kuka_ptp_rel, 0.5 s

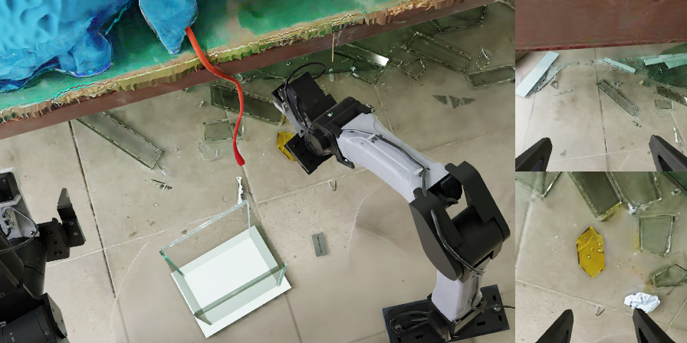R joints 26 108 73 -44 4 -4, 348 -120 95, 19 3 -98, 47 -88 6, 57. L joints 17 51 65 -49 15 9, 272 322 358, 82 -1 -57, -1 -100 1, 92. Camera 11 53 1321, 24 -5 -97, -20 -98 0

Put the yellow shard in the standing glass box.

R: PTP_REL {A1 0.00, A2 6.59, A3 3.06, A4 1.83, A5 -1.22, A6 -0.92}
R: GRIP(56.0)
